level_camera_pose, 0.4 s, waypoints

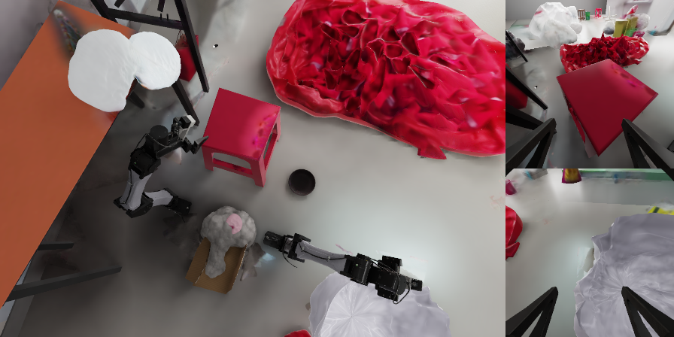R 525 1075 -145, 79 59 -16, -21 1 -98, 92. L -208 1021 405, 71 39 59, 64 0 -77, 91. Camera 1514, 0 97 24, 100 0 0
R631769214579559484479501402092 L448755351571539559564500423091

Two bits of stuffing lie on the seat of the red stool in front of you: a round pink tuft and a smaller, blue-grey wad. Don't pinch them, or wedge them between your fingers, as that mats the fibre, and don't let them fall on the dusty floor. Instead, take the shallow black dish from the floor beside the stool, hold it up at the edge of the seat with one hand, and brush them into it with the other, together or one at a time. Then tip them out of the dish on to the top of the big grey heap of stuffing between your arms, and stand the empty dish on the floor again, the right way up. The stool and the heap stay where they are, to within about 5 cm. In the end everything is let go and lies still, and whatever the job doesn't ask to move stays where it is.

R632774214573567485479500402092 L448755351571539559564500423092
